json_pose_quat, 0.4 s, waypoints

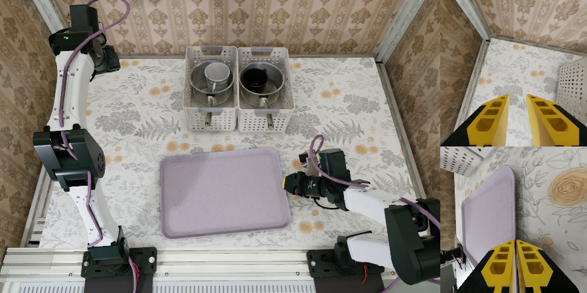R 221 -167 24, 35 61 -71, 6 -77 -64, 3. L 496 355 243, 55 11 -83, 23 -97 3, 25. Camera -161 28 956, 48 0 -88, 0 -100 0
{"right": {"position": [0.221, -0.167, 0.024], "rotation": [0.339, -0.924, 0.031, -0.177], "gripper": 0.003}, "left": {"position": [0.496, 0.355, 0.243], "rotation": [0.020, -0.949, -0.117, -0.291], "gripper": 0.025}}

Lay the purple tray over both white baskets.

{"right": {"position": [0.196, -0.167, 0.109], "rotation": [0.348, -0.924, -0.044, -0.151], "gripper": 0.000}, "left": {"gripper": 0.026}}
